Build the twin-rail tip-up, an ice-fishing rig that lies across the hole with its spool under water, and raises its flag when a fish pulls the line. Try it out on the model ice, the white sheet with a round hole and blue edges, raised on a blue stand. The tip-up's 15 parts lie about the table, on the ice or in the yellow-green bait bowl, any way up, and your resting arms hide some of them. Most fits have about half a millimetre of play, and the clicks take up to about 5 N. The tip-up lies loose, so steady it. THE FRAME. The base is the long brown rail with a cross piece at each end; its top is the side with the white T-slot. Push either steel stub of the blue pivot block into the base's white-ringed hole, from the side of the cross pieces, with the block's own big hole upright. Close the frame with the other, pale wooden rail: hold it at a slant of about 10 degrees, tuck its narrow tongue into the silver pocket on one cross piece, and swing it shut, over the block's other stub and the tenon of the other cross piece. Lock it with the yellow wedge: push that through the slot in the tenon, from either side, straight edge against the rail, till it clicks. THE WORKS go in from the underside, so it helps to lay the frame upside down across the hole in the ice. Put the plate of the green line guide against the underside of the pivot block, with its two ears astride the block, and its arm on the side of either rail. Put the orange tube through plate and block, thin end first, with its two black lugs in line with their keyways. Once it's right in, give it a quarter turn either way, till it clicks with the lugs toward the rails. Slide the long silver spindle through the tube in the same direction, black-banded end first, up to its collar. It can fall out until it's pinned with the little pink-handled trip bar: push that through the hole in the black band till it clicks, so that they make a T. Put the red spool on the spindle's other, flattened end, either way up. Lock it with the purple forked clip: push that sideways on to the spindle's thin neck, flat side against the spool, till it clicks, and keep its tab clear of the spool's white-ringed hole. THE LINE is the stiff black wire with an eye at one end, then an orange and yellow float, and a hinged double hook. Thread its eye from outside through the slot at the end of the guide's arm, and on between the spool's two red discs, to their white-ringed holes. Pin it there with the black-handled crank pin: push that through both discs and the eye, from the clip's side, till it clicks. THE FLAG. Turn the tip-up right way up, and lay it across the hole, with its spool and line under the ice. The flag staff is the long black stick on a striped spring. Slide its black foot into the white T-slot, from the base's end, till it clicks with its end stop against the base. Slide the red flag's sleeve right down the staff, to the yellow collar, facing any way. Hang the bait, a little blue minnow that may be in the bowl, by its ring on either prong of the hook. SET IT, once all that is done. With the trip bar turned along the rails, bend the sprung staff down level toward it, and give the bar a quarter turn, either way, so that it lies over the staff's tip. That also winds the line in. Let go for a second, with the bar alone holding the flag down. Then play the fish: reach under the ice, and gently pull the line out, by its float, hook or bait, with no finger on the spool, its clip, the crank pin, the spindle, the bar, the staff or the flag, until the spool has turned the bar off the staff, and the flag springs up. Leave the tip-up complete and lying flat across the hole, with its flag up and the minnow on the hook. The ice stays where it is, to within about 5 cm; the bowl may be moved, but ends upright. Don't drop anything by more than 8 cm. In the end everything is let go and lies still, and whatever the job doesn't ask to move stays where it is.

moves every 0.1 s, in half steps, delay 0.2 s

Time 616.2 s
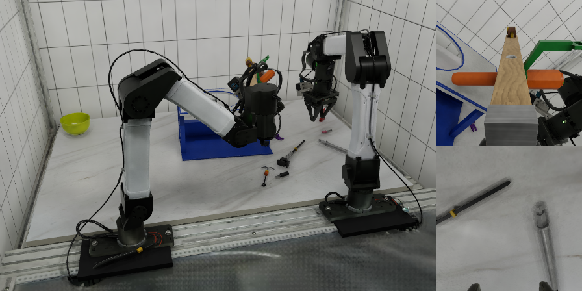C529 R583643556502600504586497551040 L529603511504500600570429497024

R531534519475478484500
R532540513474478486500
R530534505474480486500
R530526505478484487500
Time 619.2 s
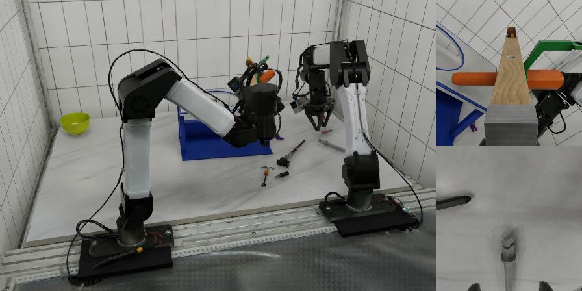C529 R590655565516597483571500570040 L529603511504500600570429497024

R496490489503504503500
R492478480509510506500
R487462466516516510500
R484440464526522512500
R475418464537530517500
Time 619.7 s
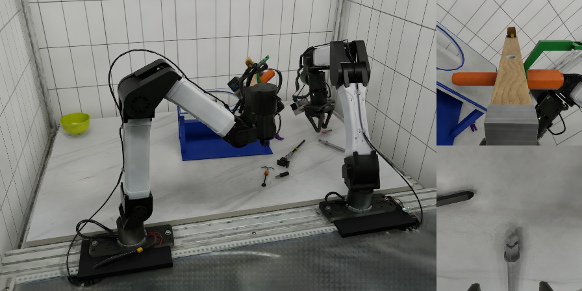C529 R590656561517597481572501569040 L529603511504500600570429497024

R471412465543534520500
R468418458542538524500
R466422458542540524500
R465426457541540526500
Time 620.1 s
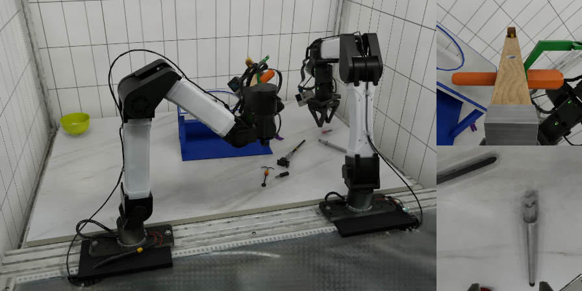C529 R589645555511599493580496560040 L529603511504500600570429497024

R463428457541538526500
R461430456539536527500
R462432459539536527500
R465438465536534524500
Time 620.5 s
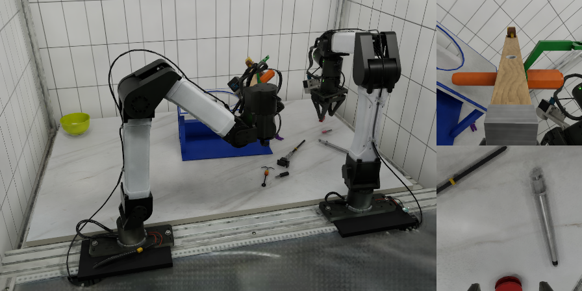C529 R586633544502599511590494543040 L529603511504500600570429497024

R468446470532530523500
R472456477526526520500
R475462482524524520500
R479474493517518516500
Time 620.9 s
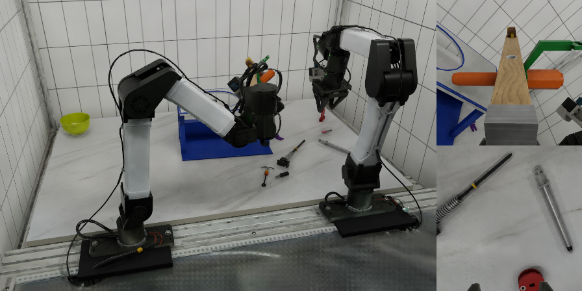C529 R583624537497597525595496530040 L529603511504500600570429497024

R484484500514512511500
R487492505510508510500
R488494506510504508500
R488494508510504508500
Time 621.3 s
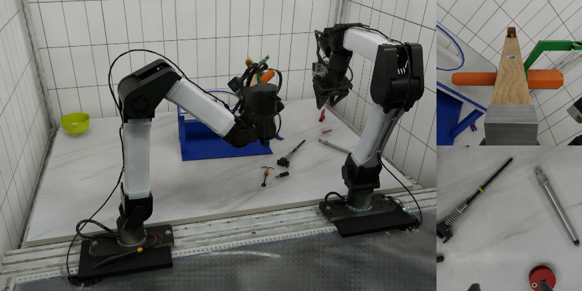C529 R582622535496596528597498523040 L529603511504500600570429497024

R488492508510502508500
R488492508511502507500
R488490508511502507500
R488492508511502507500
R488492508511502507500
R488492508511502507500
R488492508511502507500
R490490508511502507500
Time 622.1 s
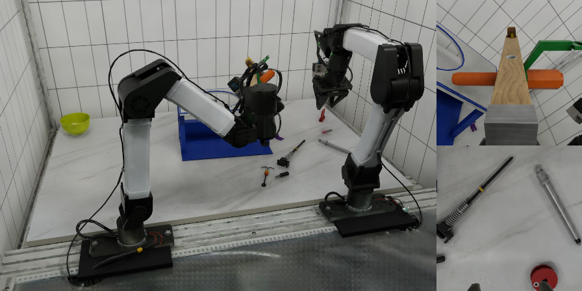C529 R582622535496596528597498523040 L529603511504500600570429497024

R492490508511502507500
R492492508509500506500
R492496506505500505500
R495496505505500505500
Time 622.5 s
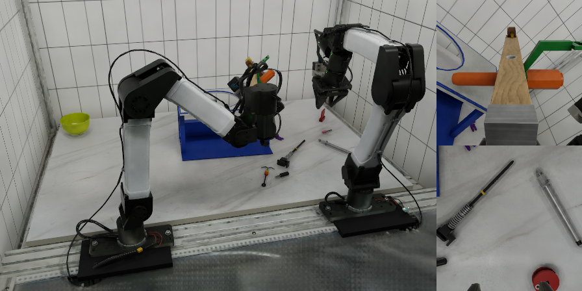C529 R581621535495595531598498522040 L529603511504500600570429497024

R495496505
R495496505
R495496505
R495496505
R497496503
R497498503
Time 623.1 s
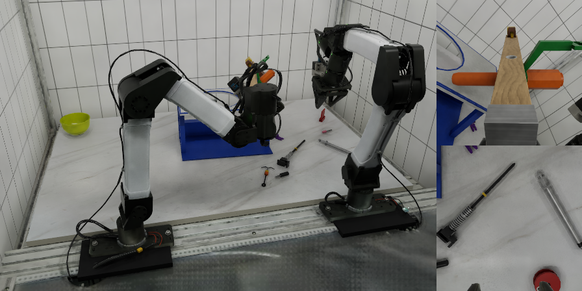C529 R581621536494595531598499522040 L529603511504500600570429497024

hold
hold
hold
hold
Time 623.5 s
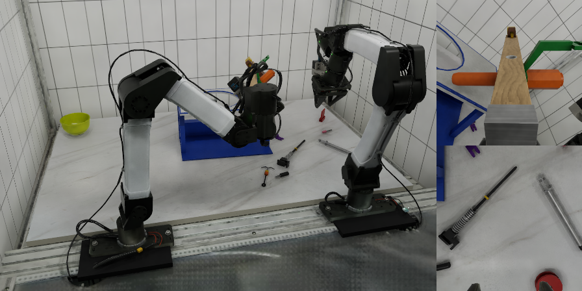C529 R580621536493594533598500522040 L529603511504500600570429497024

R504510509495496497500
R508522518489490493500
R511538531484484490500
R513546542480476487500
R518548555479470485500
R519548564477466483500
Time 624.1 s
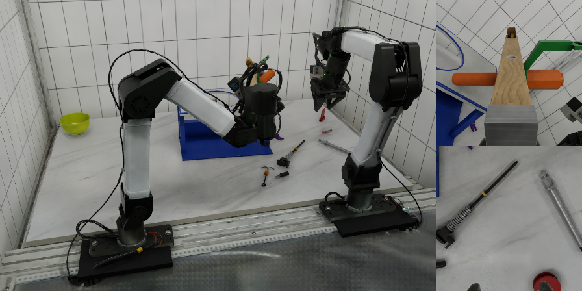C529 R581626538494596526597499526040 L529603511504500600570429497024

R522552566475462482500
R525558563471460481500
R530560556470460479500
R534562551468460478500
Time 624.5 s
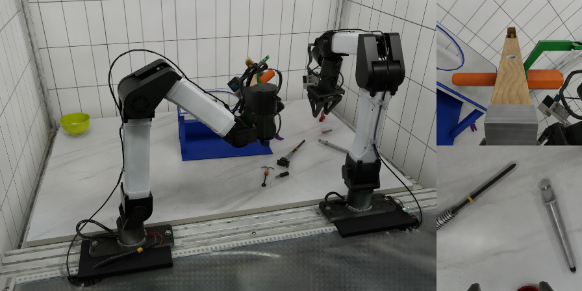C529 R583635547497599512592498539040 L529603511504500600570429497024

R528542529475470482500
R528538521475472484500
R529534517475474484500
R529534519477476485500
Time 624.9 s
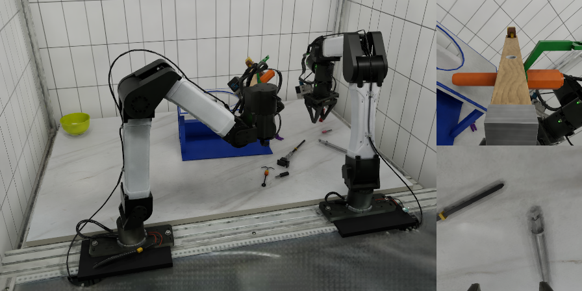C529 R585645557504600500584496554040 L529603511504500600570429497024

R528538512475478484500
R526532504474480486500
R524524503478482487500
R522522501480484489500
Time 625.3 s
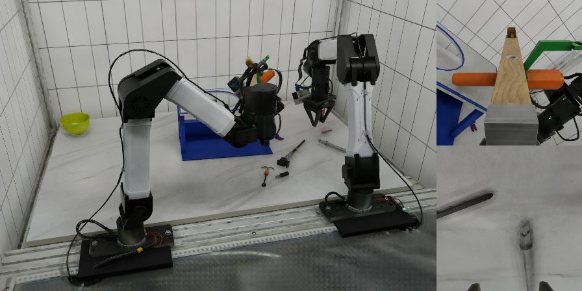C529 R587650563509599494578497562040 L529603511504500600570429497024

R524520495480486489500
R522520495480488489500
R522518495480490489500
R522520495479490491500
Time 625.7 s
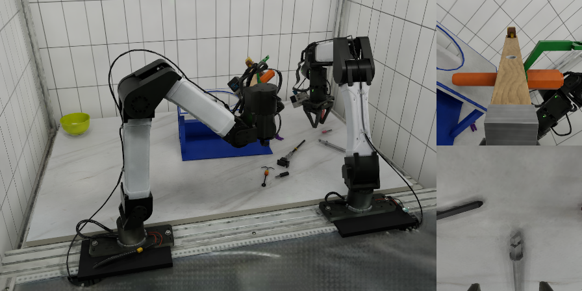C529 R587653565512599491574497567040 L529603511504500600570429497024

R520516492481490492500
R520512486483492492500
R518508484483494492500
R516506483485494495500
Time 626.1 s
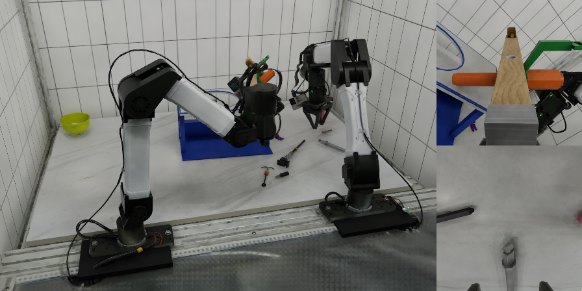C529 R588655567514598489573498569040 L529603511504500600570429497024

R516508485485496495500
R514508483485496495500
R514508483485496495500
R514508483487496495500
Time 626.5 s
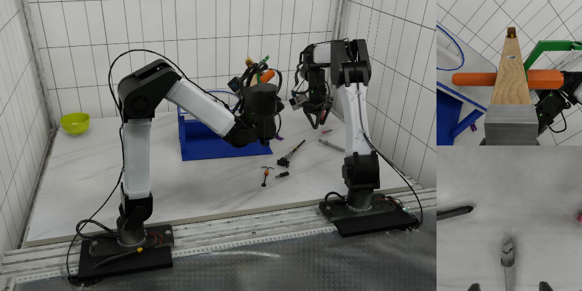C529 R588654567514598489572498569040 L529603511504500600570429497024

R516508485487496495500
R516508485487496495500
R516508485487496495500
R516508485487496495500
R514508485487496495500
R514508485489498495500
R509504488491498496500
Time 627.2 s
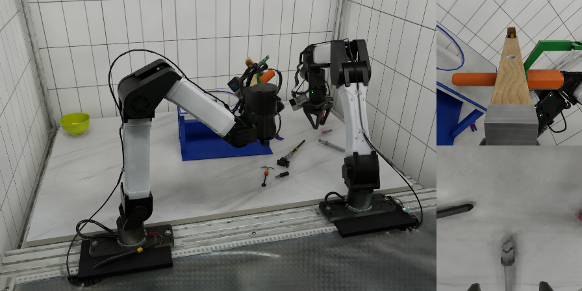C529 R589655566515598487572499570040 L529603511504500600570429497024

R506502491495498497500
R504502493494498499500
R504502493
R504502493
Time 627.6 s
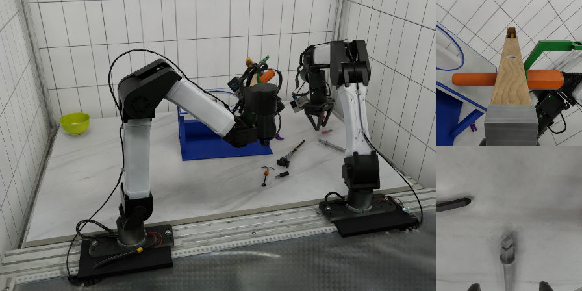C529 R590655566516598485571499570040 L529603511504500600570429497024

R504502493
R504502493
R504502493
R503502495
R501502496
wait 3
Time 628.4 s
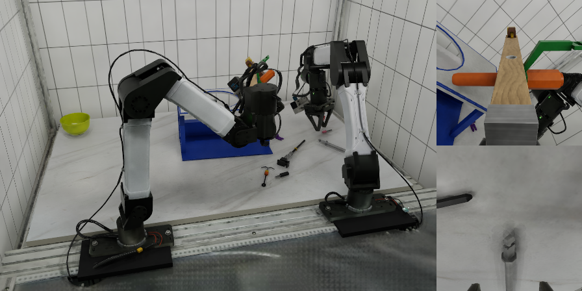C529 R590656565516597483571501571040 L529603511504500600570429497024

R498488491504506501500
R494478482509510504500
R489462469517518508500
R484442464526524512500
R475420464537530517500
R469412464543534520500
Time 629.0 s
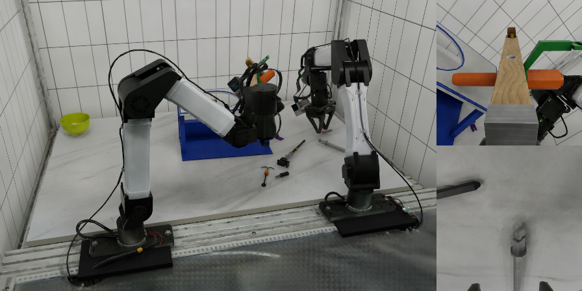C529 R590654559515597482574501567040 L529603511504500600570429497024

R466416460542536522500
R464422459542538524500
R465426457540540523500
R463428457539538525500
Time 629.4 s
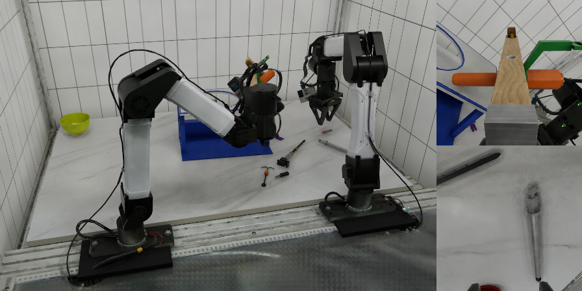C529 R589641551507600499584495555040 L529603511504500600570429497024

R461430456539536525500
R460432458537536525500
R463440465536534524500
R468446470532530523500
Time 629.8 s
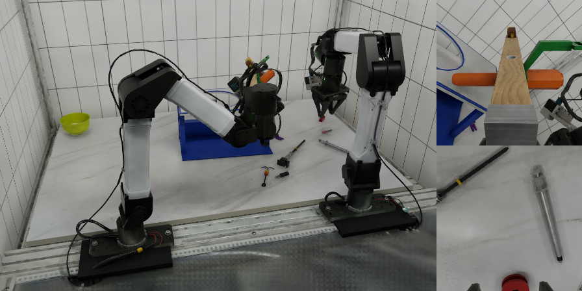C529 R585630541500599515592494539040 L529603511504500600570429497024

R472458477526526520500
R475462482525522518500
R477474493519516515500
R484484500514512511500
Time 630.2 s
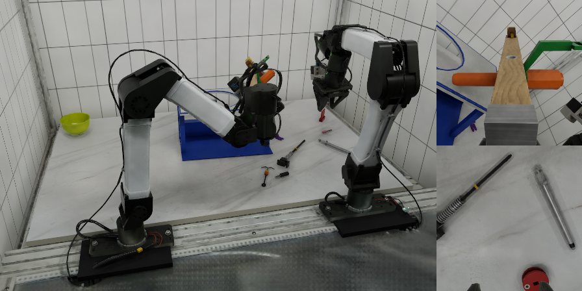C529 R583623536496596526596496527040 L529603511504500600570429497024

R486492507510508508500
R488494508510504508500
R488494510511502507500
R488494510511502507500
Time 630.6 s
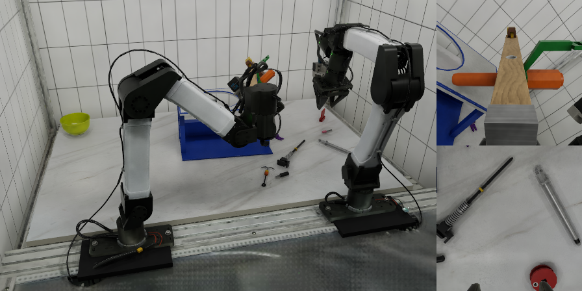C529 R582621535495596528597498523040 L529603511504500600570429497024

R488494510511502507500
R488494510511502507500
R488494510511502507500
R488494510511502507500
R488492510511500507500
R488492510511500507500
R488494510511500507500
R488492510511500507500
R488492510511500507500
R488492510511500507500
R488494510511500507500
R488492510511500507500
R488492508509500506500
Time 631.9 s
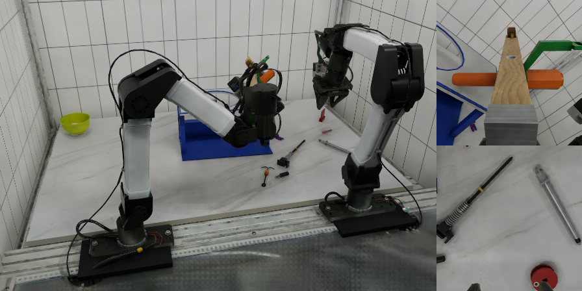C529 R582622535495596528597498522040 L529603511504500600570429497024

R488492508509500506500
R488492508509500506500
R488492508509500506500
R490492506509500506500
R490492506509500506500
R490492506507502504500
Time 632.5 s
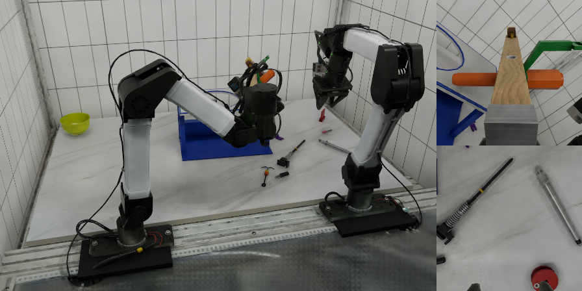C529 R582622535495596529597498522040 L529603511504500600570429497024

R493494505507502504500
R493494505505502503500
R497494505505502503500
R497494505505500503500
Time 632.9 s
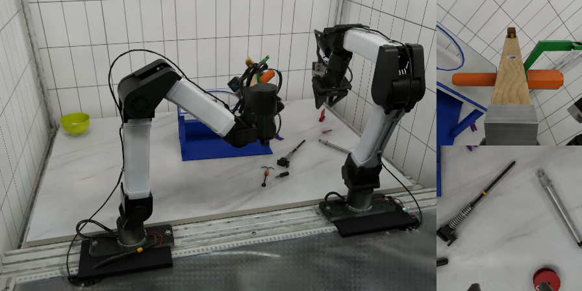C529 R581621535494595530597499522040 L529603511504500600570429497024

R499506514502496500500
R503518525497492497500
R508532539489486493500
R511544550484480490500
R517546563482474490500
R518544568482470488500
